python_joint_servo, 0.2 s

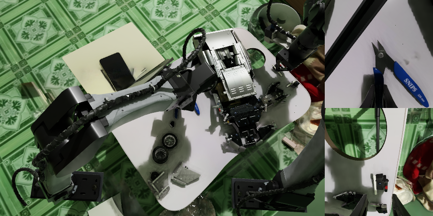R joints -9 125 98 -65 0 -49, 403 -364 39, -4 1 -100, 64 -77 -3, 36. L joints -53 121 84 -43 -10 -41, 283 -29 18, 25 -4 -97, -19 -98 -1, 14. Camera 59 -3 728, 26 4 -97, 4 -100 -2
right.servo_j([-0.155, 2.187, 1.706, -1.131, 0.001, -0.859])
right.gripper.move(0.036)
left.servo_j([-0.924, 2.116, 1.474, -0.748, -0.173, -0.724])
left.gripper.move(0.014)

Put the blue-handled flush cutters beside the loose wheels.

right.servo_j([-0.154, 2.159, 1.733, -1.158, -0.003, -0.859])
right.gripper.move(0.037)
left.servo_j([-0.923, 2.117, 1.474, -0.748, -0.173, -0.723])
left.gripper.move(0.000)
